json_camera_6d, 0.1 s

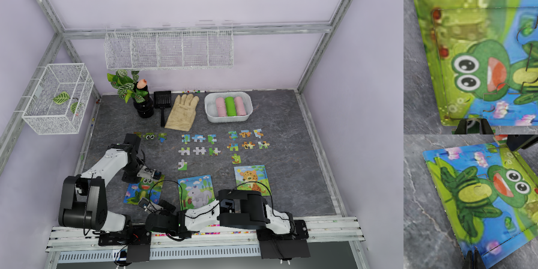R -198 300 937, -58 -15 80, 55 -80 25, 0. L -275 187 978, 0 52 85, -18 84 -52, 12. Camera 970, 0 -53 -85
{"right": {"position": [-0.198, 0.300, 0.937], "rotation": [-0.603, -0.582, -0.546, 0.549, -0.799, 0.245], "gripper": 0.000}, "left": {"position": [-0.275, 0.187, 0.978], "rotation": [0.984, 0.152, -0.091, -0.177, 0.838, -0.516], "gripper": 0.012}}

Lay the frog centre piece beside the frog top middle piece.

{"right": {"position": [-0.196, 0.301, 0.938], "rotation": [-0.616, -0.577, -0.536, 0.542, -0.805, 0.242], "gripper": 0.000}, "left": {"position": [-0.265, 0.163, 0.998], "rotation": [0.992, 0.110, -0.067, -0.129, 0.837, -0.532], "gripper": 0.000}}
